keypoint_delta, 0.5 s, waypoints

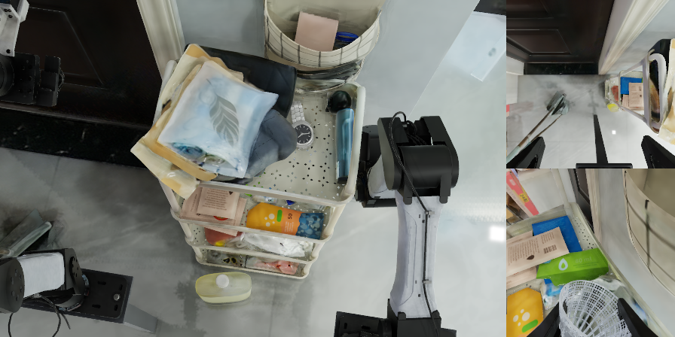R 111 1195 429, -73 53 43, 57 13 81, 50. L -329 768 404, 6 89 45, 99 1 -15, 95. Camera 1299, 0 95 32, 100 0 0

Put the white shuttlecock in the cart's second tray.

R493514500505502509501499501 L500500500
